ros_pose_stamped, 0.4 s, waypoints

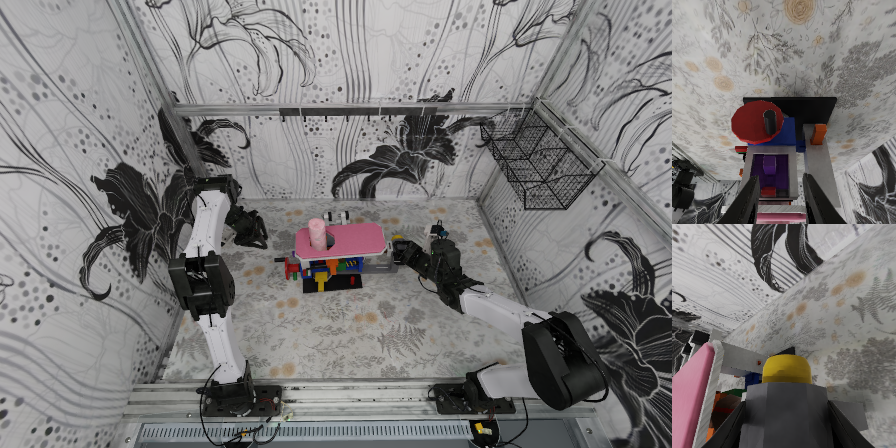R 381 -151 164, 81 43 -40, 1 -69 -72, 57. L 388 278 197, 4 -42 -91, 100 8 0, 31. Camera -129 58 895, 64 0 -77, -1 -100 -1
right_pose: {position: {x: 0.3809, y: -0.1506, z: 0.1643}, orientation: {x: -0.818, y: 0.173, z: -0.422, w: 0.350}}
right_gripper: {position: 0.0566}
left_pose: {position: {x: 0.3880, y: 0.2783, z: 0.1974}, orientation: {x: 0.664, y: 0.716, z: -0.145, w: 0.160}}
left_gripper: {position: 0.0306}

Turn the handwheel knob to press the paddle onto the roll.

right_pose: {position: {x: 0.3489, y: -0.1523, z: 0.1643}, orientation: {x: -0.806, y: 0.230, z: -0.440, w: 0.324}}
right_gripper: {position: 0.0154}
left_pose: {position: {x: 0.3784, y: 0.2765, z: 0.1989}, orientation: {x: 0.661, y: 0.718, z: -0.164, w: 0.142}}
left_gripper: {position: 0.0315}
